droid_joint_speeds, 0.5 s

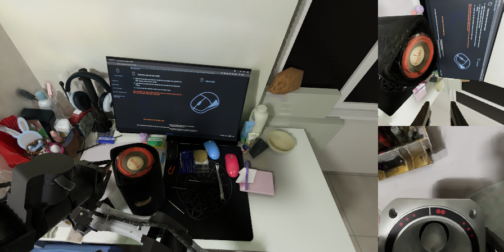R joints 75 146 131 -55 14 28, 187 313 37, 32 26 -91, 70 -71 4, 93. L joints -31 57 104 -82 -14 -100, 186 165 426, 81 -20 -55, 53 -13 84, 24. Camera -52 -37 872, 66 1 -75, 5 -100 2

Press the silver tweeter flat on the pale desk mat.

[0.01, -0.06, -0.03, -0.05, 0.00, -0.01, 0.00, 0.00, -0.01, 0.00, 0.01, -0.01, 0.01, 0.73]
